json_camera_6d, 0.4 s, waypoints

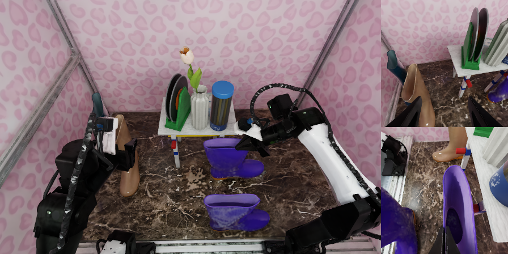R 170 71 699, -75 39 54, 6 -77 64, 3. L -195 40 591, 19 -50 85, 98 14 -14, 63. Camera 892, -2 -64 -77
{"right": {"position": [0.170, 0.071, 0.699], "rotation": [-0.662, -0.509, -0.550, 0.056, -0.765, 0.641], "gripper": 0.003}, "left": {"position": [-0.195, 0.040, 0.591], "rotation": [0.047, -0.857, -0.513, 0.980, 0.138, -0.141], "gripper": 0.063}}

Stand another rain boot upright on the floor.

{"right": {"position": [0.170, 0.085, 0.689], "rotation": [-0.652, -0.542, -0.531, 0.033, -0.719, 0.694], "gripper": 0.000}, "left": {"position": [-0.195, 0.040, 0.591], "rotation": [0.048, -0.857, -0.513, 0.980, 0.139, -0.142], "gripper": 0.064}}
